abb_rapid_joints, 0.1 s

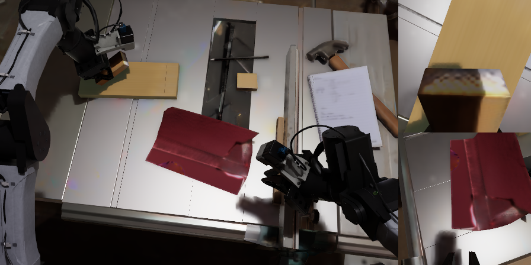R joints 19 60 32 -26 -31 -34, 219 -144 121, 31 65 -69, 90 -44 -2, 13. L joints -4 146 135 -72 18 65, 513 216 60, 9 -32 -94, -94 -33 2, 41. Camera -1 -2 849, 40 -1 -92, -1 -100 0
T_ROB_R: MoveAbsJ [19.0,60.0,32.1,-25.9,-31.2,-34.3], vmax, fine, tool0;
T_ROB_R: g_MoveTo 13.2;
T_ROB_L: MoveAbsJ [-4.5,145.8,135.1,-72.4,18.4,64.9], vmax, fine, tool0;
T_ROB_L: g_MoveTo 41.2;

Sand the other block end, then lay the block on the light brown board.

T_ROB_R: MoveAbsJ [18.9,59.6,32.3,-26.1,-32.1,-34.8], vmax, fine, tool0;
T_ROB_R: g_MoveTo 12.3;
T_ROB_L: MoveAbsJ [-4.7,146.4,136.9,-72.4,19.5,65.1], vmax, fine, tool0;
T_ROB_L: g_MoveTo 37.2;
